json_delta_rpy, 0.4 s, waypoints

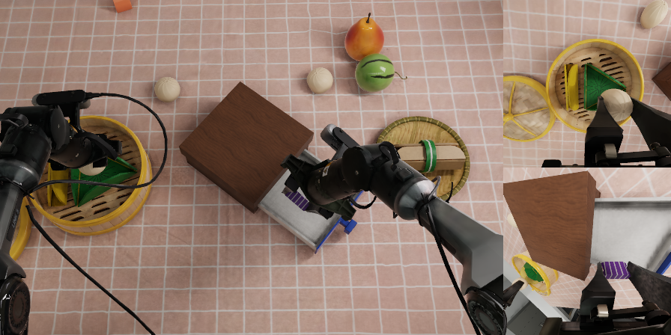R 308 -76 86, 13 37 -92, -58 -73 -37, 43. L 385 284 118, 21 -1 -98, 1 -100 1, 41. Camera 16 7 941, 38 0 -93, -5 -100 -2

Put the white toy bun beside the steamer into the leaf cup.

{"right": {"position": {"x": 4.4, "y": 7.1, "z": 18.6}, "rotation": {"roll": -5.3, "pitch": -15.9, "yaw": 14.5}, "grip": 0.39}, "left": {"position": {"x": 8.8, "y": 4.9, "z": -0.7}, "rotation": {"roll": 0.9, "pitch": 0.2, "yaw": 0.3}, "grip": 0.36}}
